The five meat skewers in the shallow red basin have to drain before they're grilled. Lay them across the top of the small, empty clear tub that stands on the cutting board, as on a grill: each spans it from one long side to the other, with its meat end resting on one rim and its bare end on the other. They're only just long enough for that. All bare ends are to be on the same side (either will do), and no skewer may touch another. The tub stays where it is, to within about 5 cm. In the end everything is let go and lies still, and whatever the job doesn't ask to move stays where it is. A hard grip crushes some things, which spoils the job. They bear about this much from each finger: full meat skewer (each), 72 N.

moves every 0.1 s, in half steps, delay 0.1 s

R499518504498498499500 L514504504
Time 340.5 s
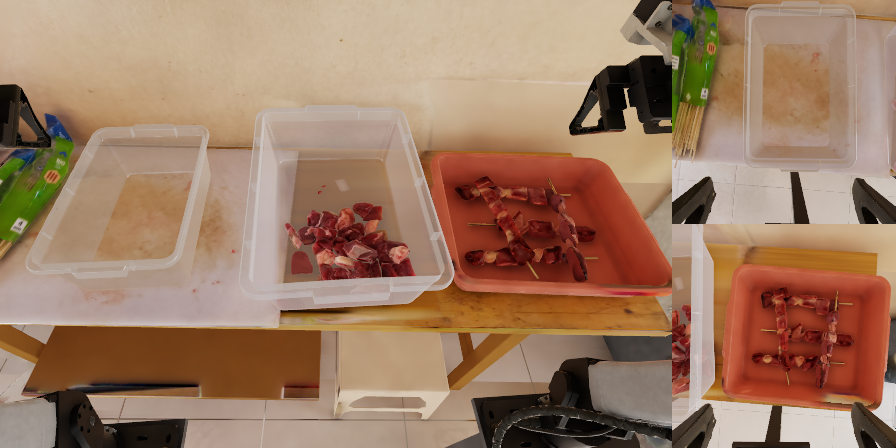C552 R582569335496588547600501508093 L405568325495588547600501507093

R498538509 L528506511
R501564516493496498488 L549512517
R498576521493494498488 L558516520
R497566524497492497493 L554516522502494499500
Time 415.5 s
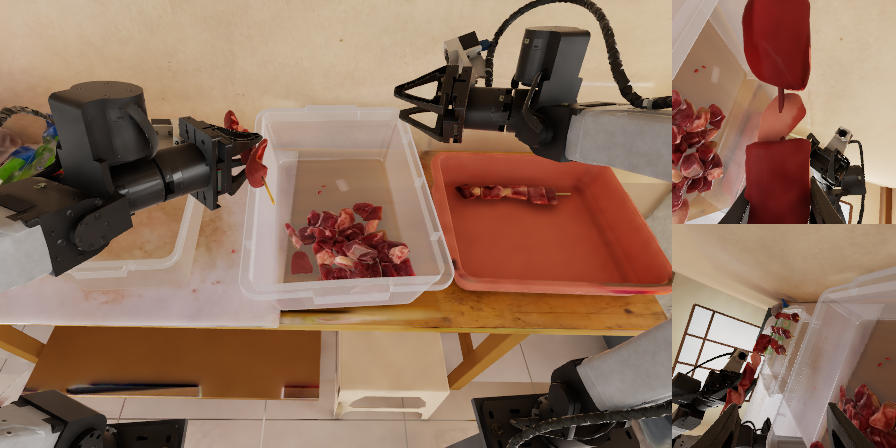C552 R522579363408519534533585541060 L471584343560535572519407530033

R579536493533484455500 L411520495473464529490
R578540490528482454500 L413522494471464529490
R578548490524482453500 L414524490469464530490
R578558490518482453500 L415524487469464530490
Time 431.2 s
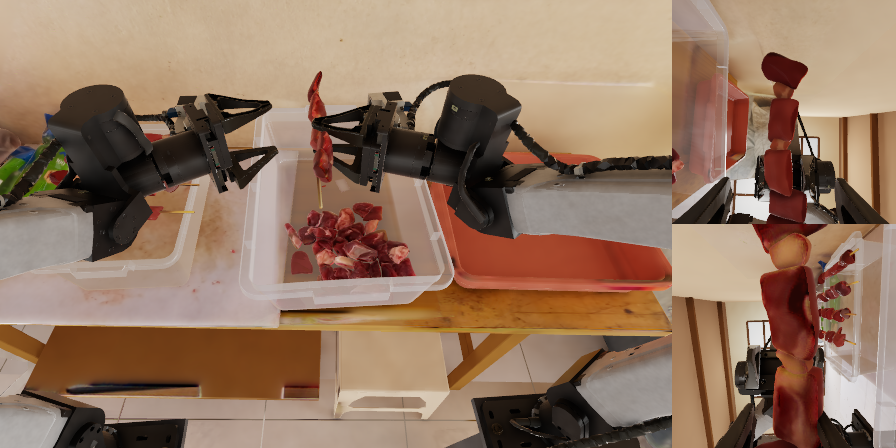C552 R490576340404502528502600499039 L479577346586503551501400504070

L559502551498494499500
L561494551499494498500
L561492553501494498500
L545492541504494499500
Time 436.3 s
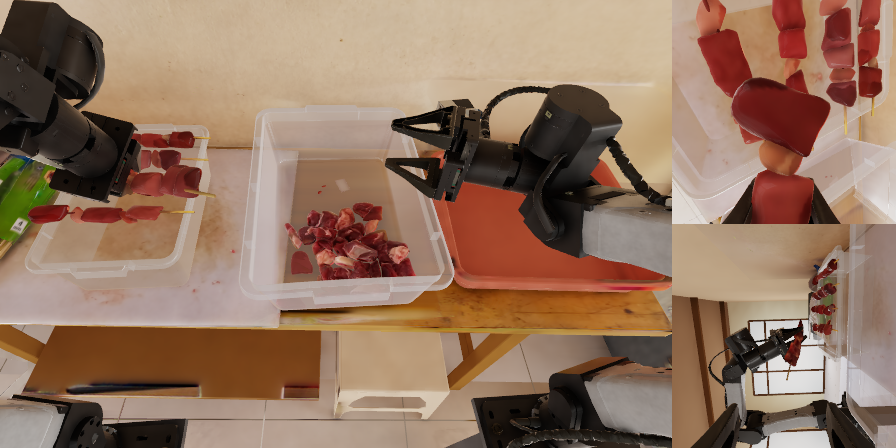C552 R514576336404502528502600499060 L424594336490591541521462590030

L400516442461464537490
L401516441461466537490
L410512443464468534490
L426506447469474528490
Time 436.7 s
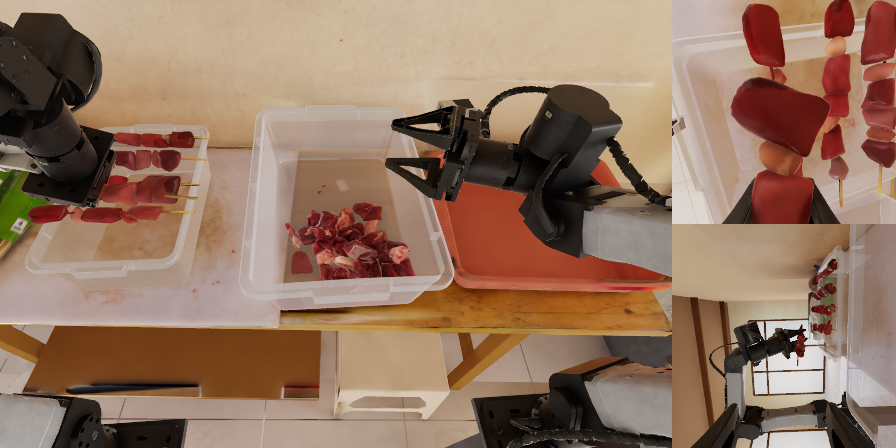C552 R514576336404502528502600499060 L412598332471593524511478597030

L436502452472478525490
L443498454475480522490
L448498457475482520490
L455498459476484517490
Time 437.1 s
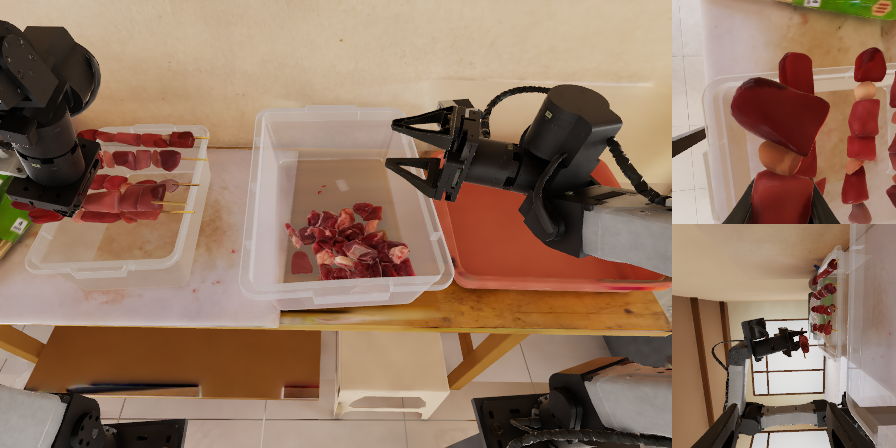C552 R514576336404502528502600499060 L404599329461591513503487599030

L460496462478486517490
L466494462481488514490
L466494462481490514490
L466494462481490512490
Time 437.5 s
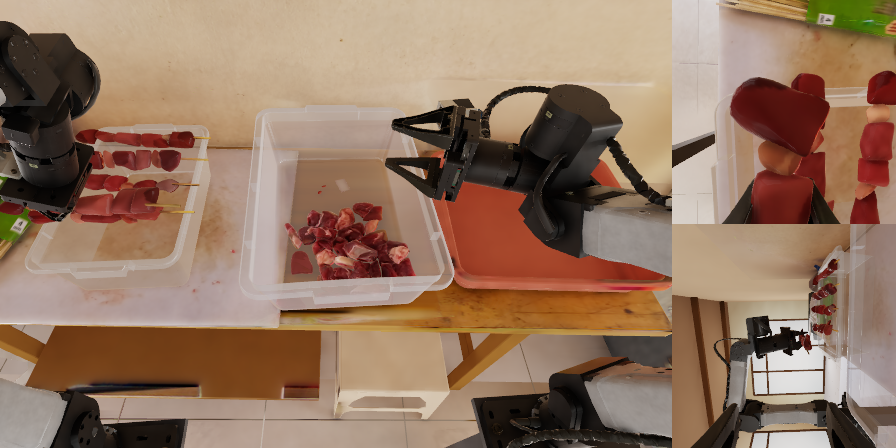C552 R514576336404502528502600499060 L400600328457590507498492600030

L466496462479488513490
L470494463481490512490
L477492465483492511490
L482490466484494509490
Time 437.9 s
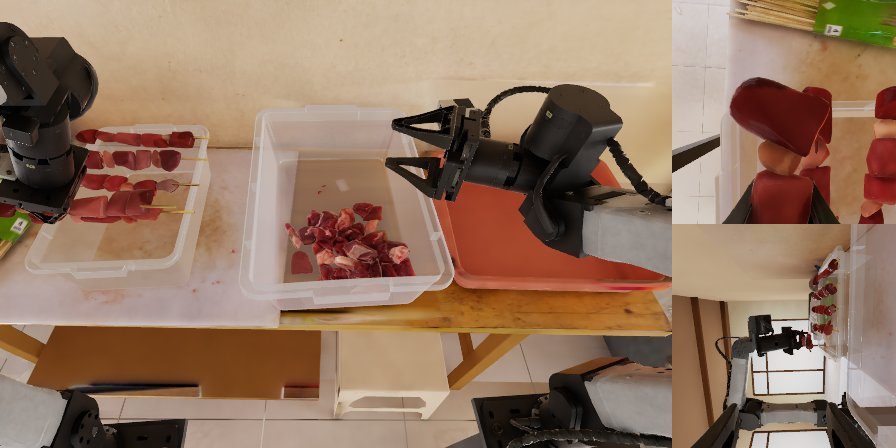C552 R514576336404502528502600499060 L398601327454589503495494600030

L482492468486496508490
L484492467485496506490
L484492467485496506490
L487494470485496506490
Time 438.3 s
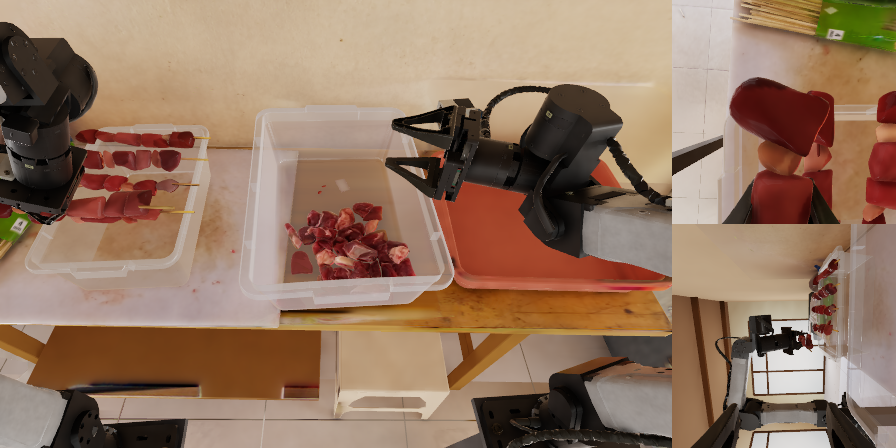C552 R514576336404502528502600499060 L397600326453588502495495600030

L491494478488498503490
L495498485492500502490
L497500490
L501500496
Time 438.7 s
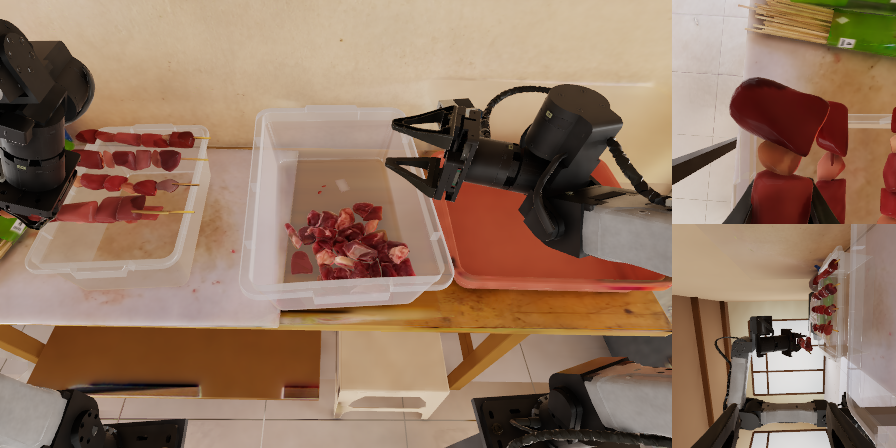C552 R514576336404502528502600499060 L396600323451587497493500600030

hold
hold
hold
hold
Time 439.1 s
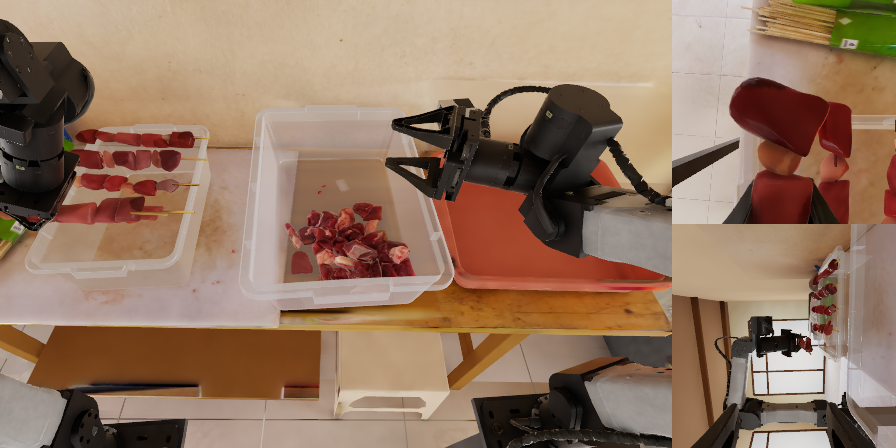C552 R514576336404502528502600499060 L396600323451587496493501600030

L502526499
L504550499501504502490
L506576498499506502490
L507584502503508503490
L505562511507506504490
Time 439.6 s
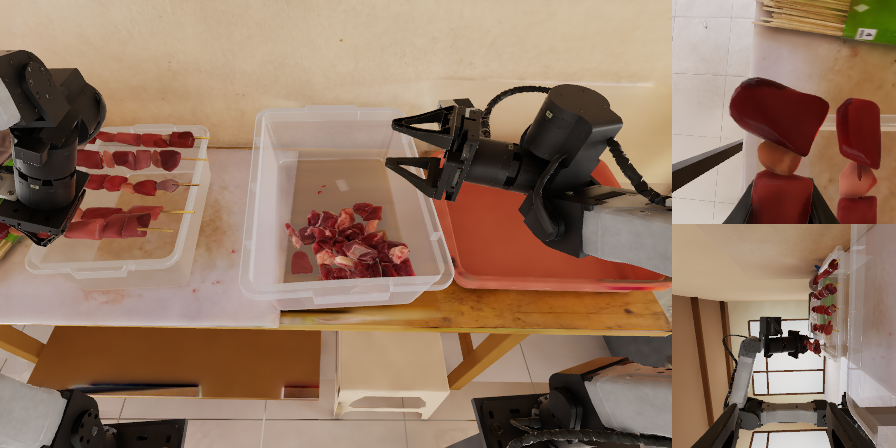C552 R514576336404502528502600499060 L396608320450587492493505600030

L505544517511506503490
L504518520511504503490
L503510516509504502490
L503504510504504501490
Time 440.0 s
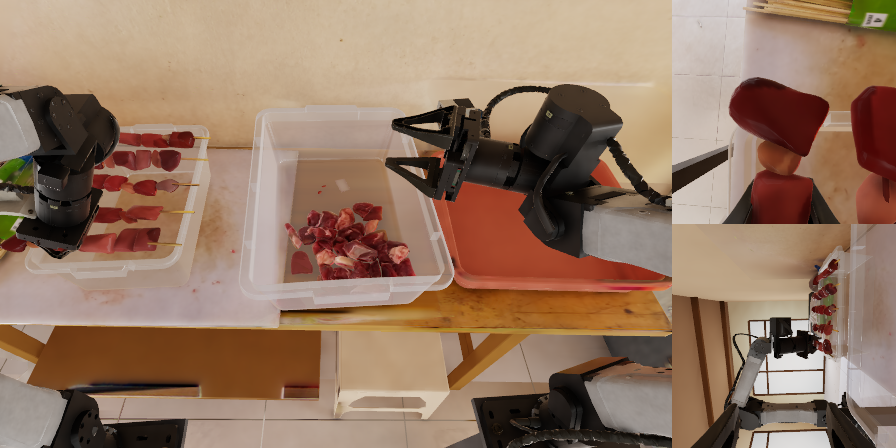C552 R514576336404502528502600499060 L396614321450586495494503600030

L504504505
L505504503
L505504503
L504504501502504501514
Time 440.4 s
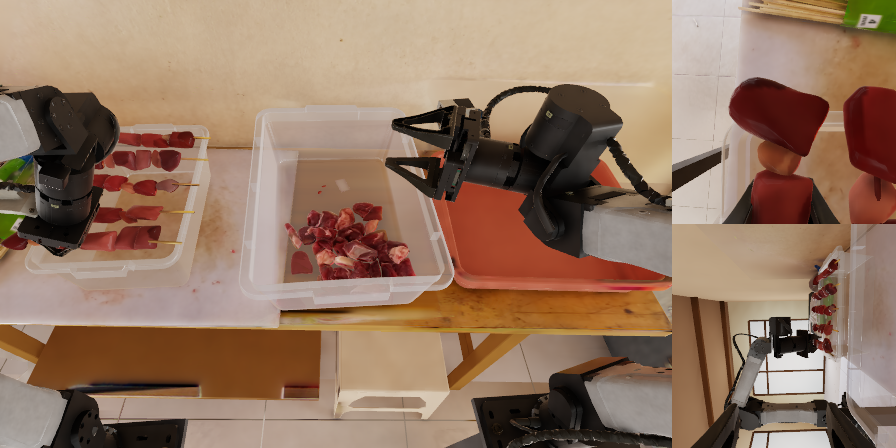C552 R514576336404502528502600499060 L396615322449586496495501600030

L502504499500502500514
L500500500500502500513
hold
hold
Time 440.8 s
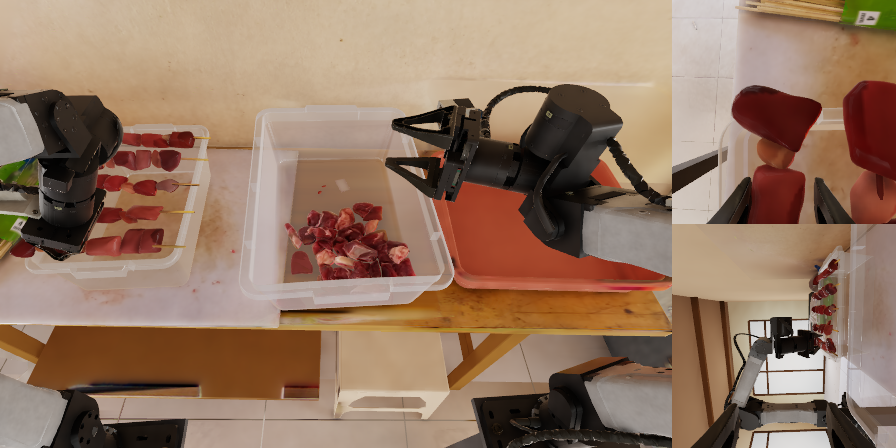C552 R514576336404502528502600499060 L396615322449586497496502600042

hold
L502484499
L502468499
L502428499506498498500
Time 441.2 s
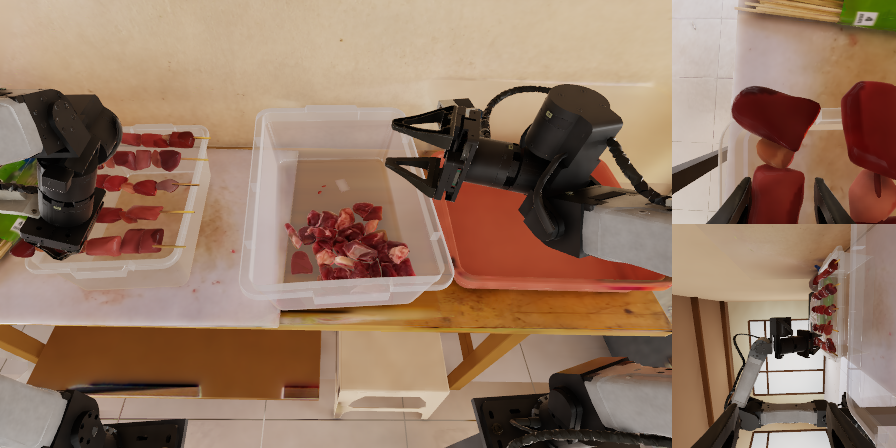C552 R514576336404502528502600499060 L396615322449586497497501600043

L500392500510498499500
L515376502522498496512
L531380499527498494512
L554412501527498492514
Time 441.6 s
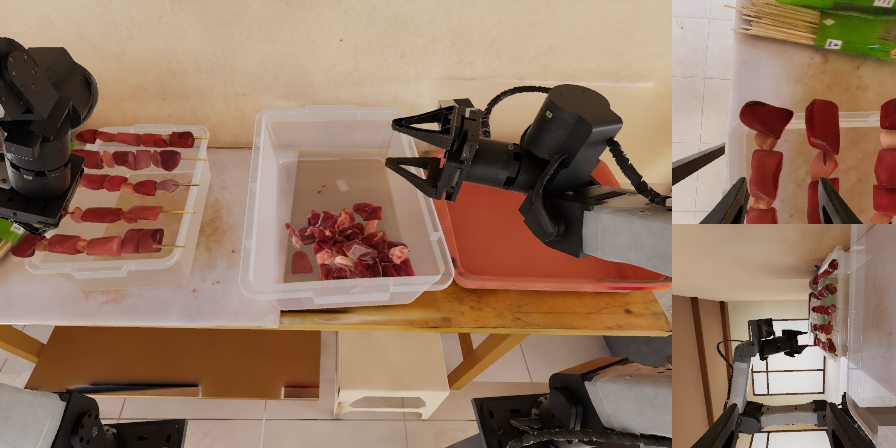C552 R514576336404502528502600499060 L397598325449585507497490599051

L571440506526496490508
L577460513526494488500
L569468515526492488507
L559468516526490490508
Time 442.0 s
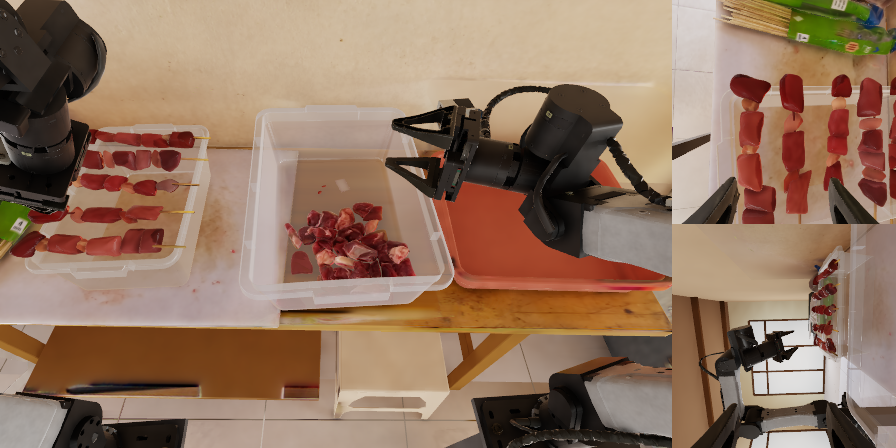C552 R514576336404502528502600499060 L408587327451585521500476597063

L548470513522490491500
L539474512519490494500
L528476511517490495500
L521482508513490496500
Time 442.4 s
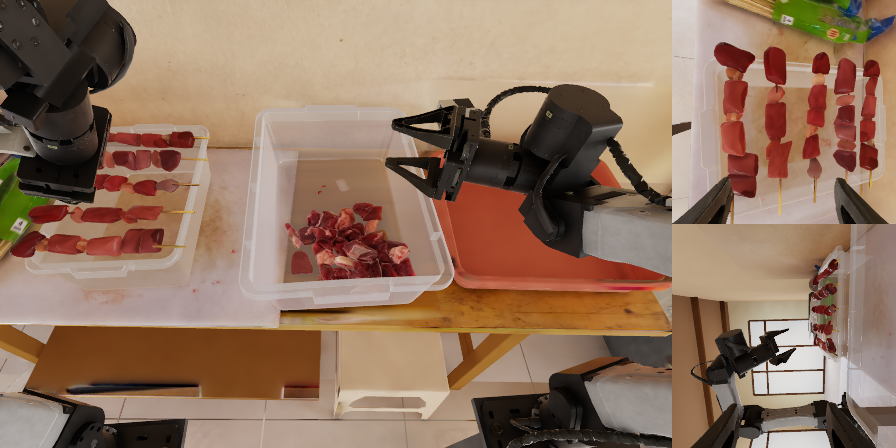C552 R514576336404502528502600499060 L416584329454584530498466594069

L517484508512492497500
L517486508510494497500
L517488508508494498500
L517488509508494498500
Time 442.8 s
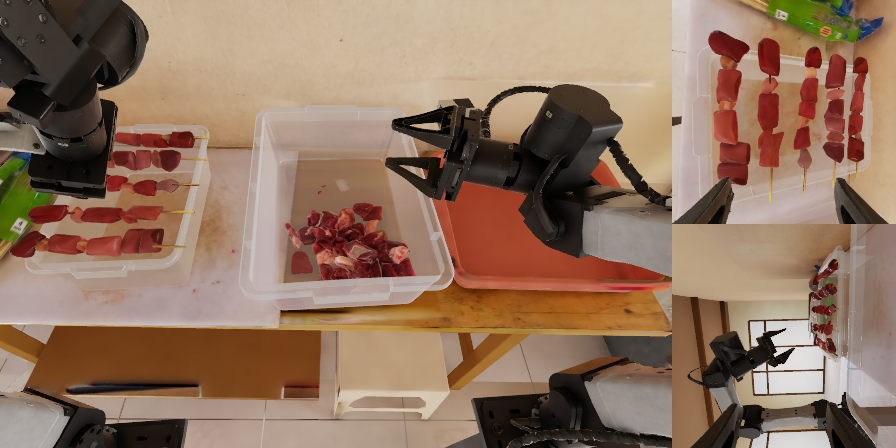C552 R514576336404502528502600499060 L419582330454582533496461592069

L515488510508494498500
L511492509506496498500
L506496507
L504500505
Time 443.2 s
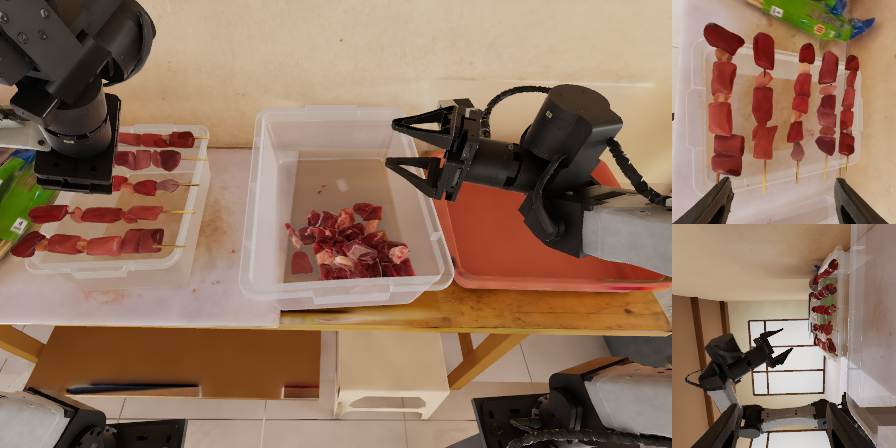C552 R514576336404502528502600499060 L421580330454581536495457590069

L504500505
L504500507
L504500505
L504500505
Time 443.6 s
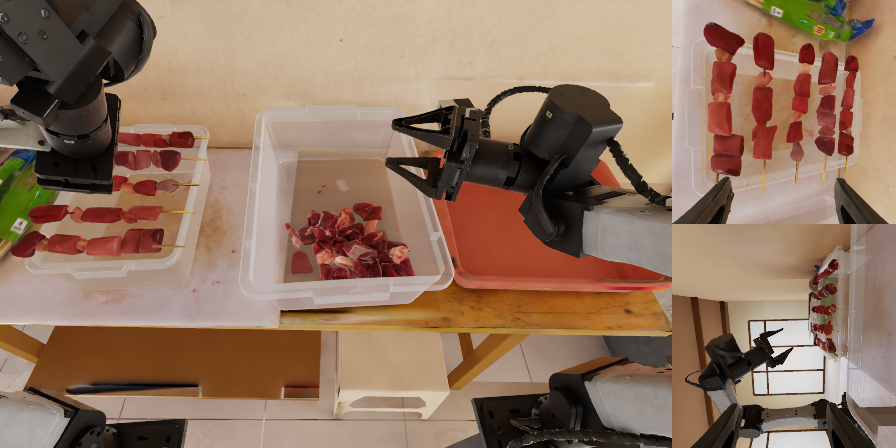C552 R514576336404502528502600499060 L421580331454581536494457590069

L504502505
L501502504
hold
hold
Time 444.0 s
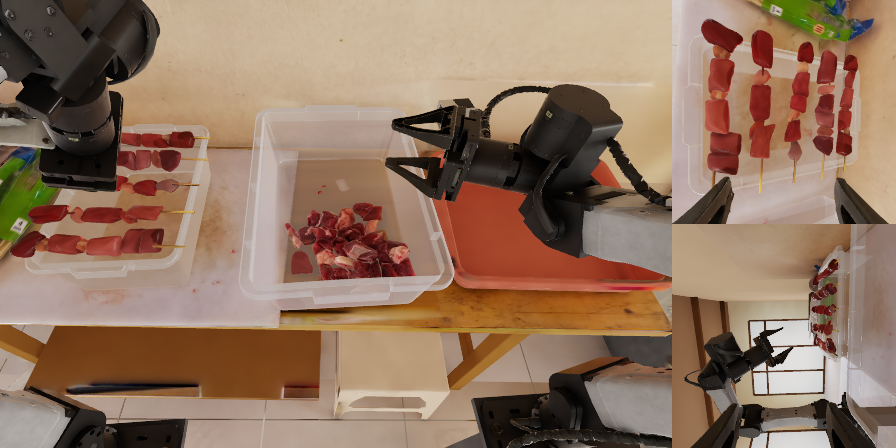C552 R514576336404502528502600499060 L421580331454581536494457590069

hold
hold
hold
hold
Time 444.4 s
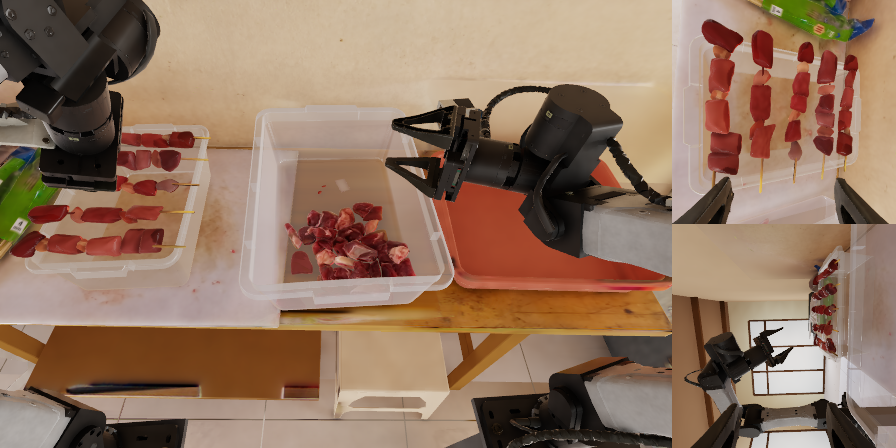C552 R514576336404502528502600499060 L421580331454581536494457590069

hold
hold
hold
hold
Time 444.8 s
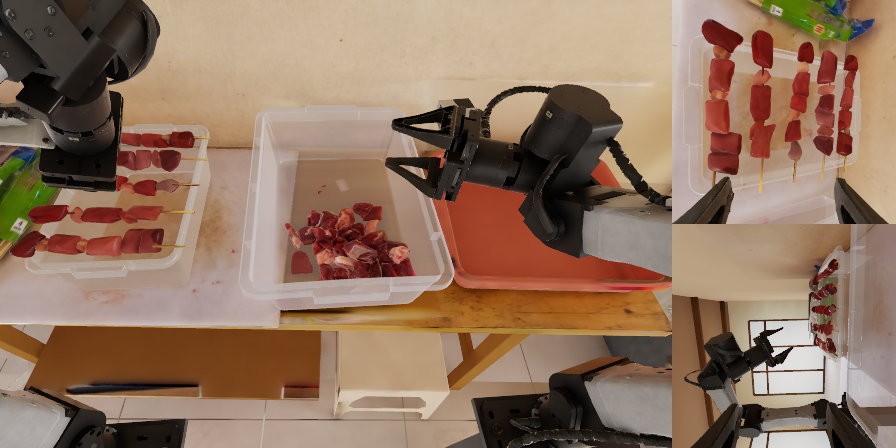C552 R514576336404502528502600499060 L421580331454581536494457590069

hold
hold
hold
hold
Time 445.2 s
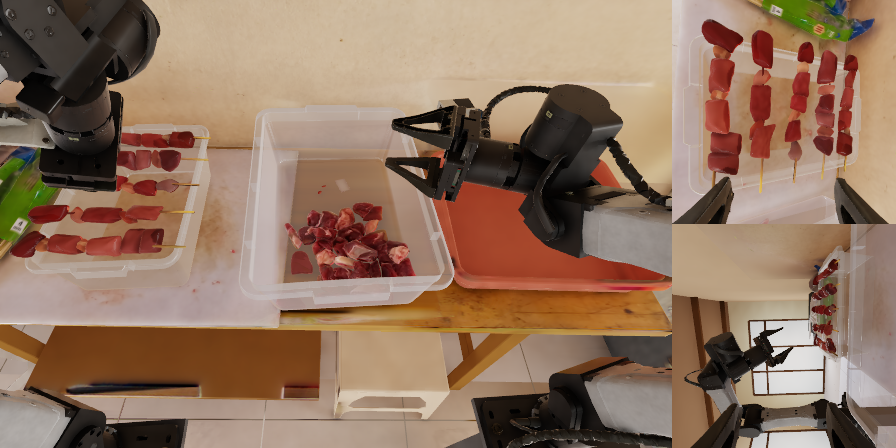C552 R514576336404502528502600499060 L421580331454581536494457590069

done
